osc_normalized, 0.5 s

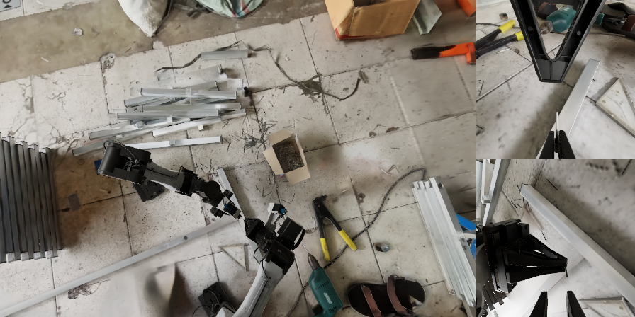R 251 -75 139, -16 63 -76, 29 -70 -65, 19. L 232 -36 85, 32 -86 -41, -94 -35 0, 6. Camera 229 -34 1169, 11 16 -98, 84 -54 0

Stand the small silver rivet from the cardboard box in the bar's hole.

[0.000, 0.003, -0.004, 0.000, -0.005, 0.005, 0.58, 0.000, 0.001, 0.001, 0.000, 0.000, 0.000, 1.00]
